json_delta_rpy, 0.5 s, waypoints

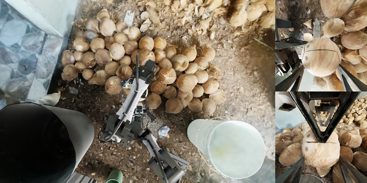R 286 184 217, 89 41 -19, 42 -91 0, 81. L 342 204 268, -17 -2 -99, 93 33 -16, 82. Camera 257 184 1045, 9 4 -100, 44 -90 0

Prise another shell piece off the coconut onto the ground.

{"right": {"position": {"x": -2.4, "y": -4.1, "z": -1.5}, "rotation": {"roll": -1.1, "pitch": -0.1, "yaw": -1.0}, "grip": 0.75}, "left": {"position": {"x": 2.0, "y": -2.1, "z": 0.2}, "rotation": {"roll": 0.3, "pitch": -0.8, "yaw": 0.4}, "grip": 0.72}}
